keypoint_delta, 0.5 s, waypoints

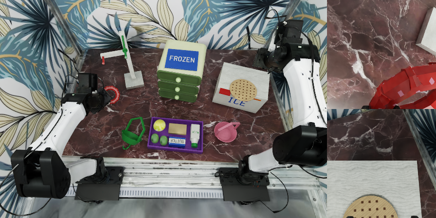R 387 556 510, 19 77 60, 95 1 -32, 50. L -285 707 435, -1 85 53, 76 -34 56, 19. Camera 844, -2 88 48, 100 2 0

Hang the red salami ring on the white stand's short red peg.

R500500500496500501504500499 L496473516485422563491406597
